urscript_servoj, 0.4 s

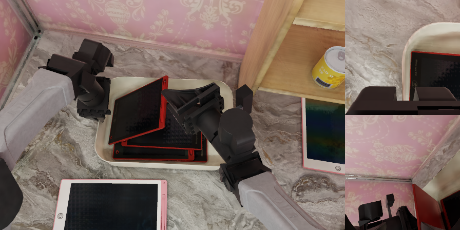R joints 31 118 74 35 -13 80, 468 60 190, 72 68 -15, -1 -20 -98, 58. L joints -8 127 108 -58 -4 -17, 439 243 66, 24 4 -97, 16 -99 0, 2. Camera 165 -6 775, 42 8 -91, 19 -98 1
servoj([0.5339, 2.0570, 1.2957, 0.6101, -0.2229, 1.3885]) # right
rq_move(54) # right
servoj([-0.1396, 2.2101, 1.8835, -1.0139, -0.0731, -0.2924]) # left
rq_move(248) # left

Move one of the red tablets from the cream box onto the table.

servoj([0.5212, 2.0451, 1.3034, 0.5996, -0.2393, 1.3864]) # right
rq_move(255) # left
